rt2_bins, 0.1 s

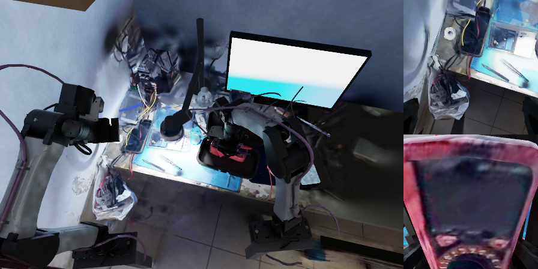R 317 -170 79, -4 -1 -100, 89 -46 -3, 63. L 277 249 320, 48 -2 -88, 0 -100 2, 90. Camera -136 -35 937, 53 -3 -85, -8 -100 -2

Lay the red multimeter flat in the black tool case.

0 129 130 124 127 129 130 140 128 128 128 128 128 128 0
